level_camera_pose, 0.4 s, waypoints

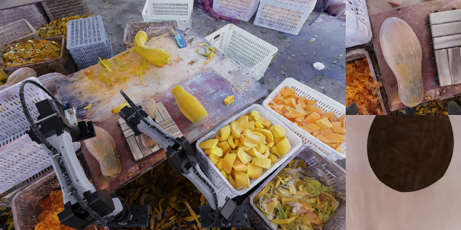R -164 859 498, 10 90 42, 96 -20 20, 81. L -385 633 341, -14 91 40, 94 0 34, 93. Camera 927, -2 83 56, 100 3 0
R459715375510590542596480520081 L404658335486591540594500534093

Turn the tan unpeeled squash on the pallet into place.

R459705375506589545597483520055 L404658335486591540594500533093
